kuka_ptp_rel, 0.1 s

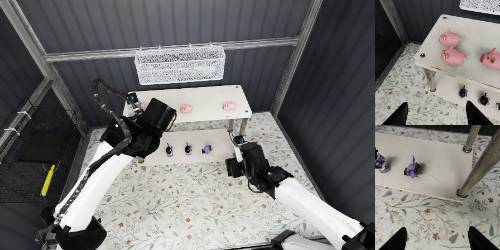R joints 22 63 44 -21 9 7, 320 -203 175, 75 13 -65, 18 -98 1, 71. L joints -46 101 130 -85 -49 -47, 343 141 399, 79 28 -54, 32 -95 -2, 65. Camera -120 10 874, 69 -4 -72, -10 -99 -4

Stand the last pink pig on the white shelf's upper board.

END
